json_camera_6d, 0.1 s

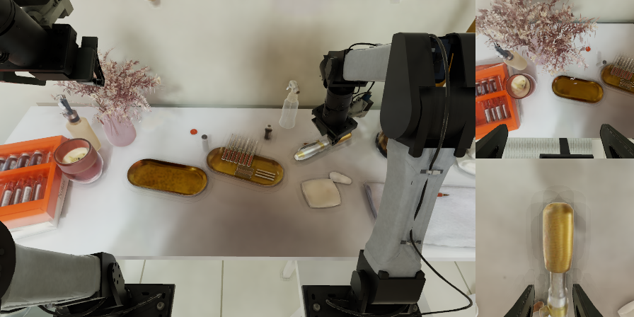R 256 -59 738, 15 52 84, 47 71 -53, 39. L -267 -127 421, -1 18 98, 100 1 1, 92. Camera 573, 1 -62 -78
{"right": {"position": [0.256, -0.059, 0.738], "rotation": [0.869, -0.475, 0.138, 0.471, 0.708, -0.527], "gripper": 0.039}, "left": {"position": [-0.267, -0.127, 0.421], "rotation": [0.011, -0.983, 0.183, 1.000, 0.013, 0.011], "gripper": 0.092}}

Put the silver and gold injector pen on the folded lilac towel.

{"right": {"position": [0.256, -0.051, 0.745], "rotation": [0.870, -0.470, 0.149, 0.469, 0.697, -0.542], "gripper": 0.040}, "left": {"position": [-0.267, -0.127, 0.421], "rotation": [0.011, -0.983, 0.183, 1.000, 0.013, 0.011], "gripper": 0.092}}
